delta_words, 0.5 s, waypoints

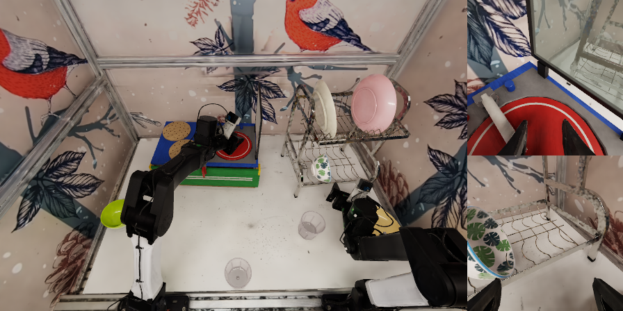R 423 687 402, 32 24 92, 94 7 -35, 90. L 12 601 596, 67 40 62, 69 -1 -73, 35. Camera 797, -1 77 64, 100 1 0

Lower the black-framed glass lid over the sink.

R right 0 tipaway 0 L left 7 up 30 near 55 tipnear 2 ccw 6 tipright 1 close 1
